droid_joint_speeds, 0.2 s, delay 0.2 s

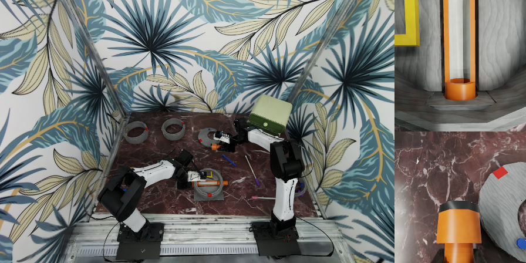R joints 15 121 86 -34 -39 -60, 426 -87 64, 10 67 -73, 99 -14 0, 24. L joints -36 93 49 -32 15 51, 217 88 29, -1 -34 -94, -100 -1 2, 32. Camera -99 68 890, 61 -2 -79, -1 -100 2

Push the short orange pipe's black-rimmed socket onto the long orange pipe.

[-0.31, -0.39, -0.32, -0.42, 0.12, -0.45, 1.00, 0.00, 0.00, 0.00, 0.00, 0.00, 0.00, 1.00]
